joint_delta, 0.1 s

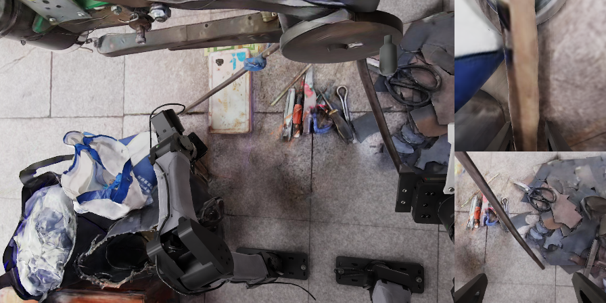R joints -12 76 99 -84 -7 -11, 276 -173 309, 49 2 -87, 1 -100 -2, 92. L joints 30 113 77 -47 -17 -11, 301 372 24, -7 31 -95, 65 -70 -28, 35. Camera 300 -1 855, 1 30 -96, 0 -96 -30

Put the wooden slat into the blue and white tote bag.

R500500500500500500501 L508521517500508497501
